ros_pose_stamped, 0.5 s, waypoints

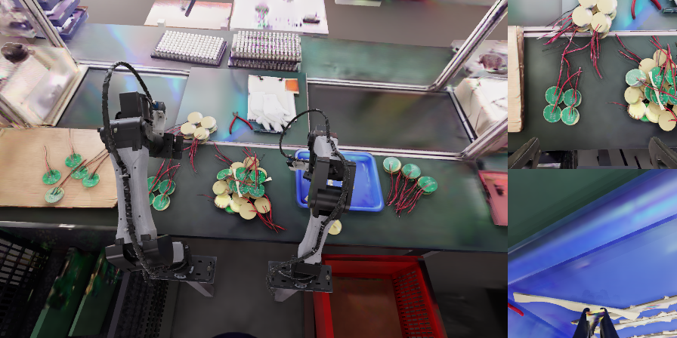R 344 -251 30, -8 -14 -99, 91 -42 -1, 10. L 270 242 301, 46 -1 -89, 0 -100 1, 93. Camera -160 -32 964, 50 2 -87, 7 -100 2
right_pose: {position: {x: 0.3438, y: -0.2508, z: 0.0297}, orientation: {x: 0.841, y: 0.535, z: -0.071, w: 0.039}}
right_gripper: {position: 0.0103}
left_pose: {position: {x: 0.2696, y: 0.2423, z: 0.3011}, orientation: {x: 0.972, y: 0.000, z: 0.235, w: 0.003}}
left_gripper: {position: 0.0932}

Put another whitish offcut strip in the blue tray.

right_pose: {position: {x: 0.3453, y: -0.2510, z: 0.0351}, orientation: {x: 0.841, y: 0.536, z: -0.070, w: 0.040}}
right_gripper: {position: 0.0304}
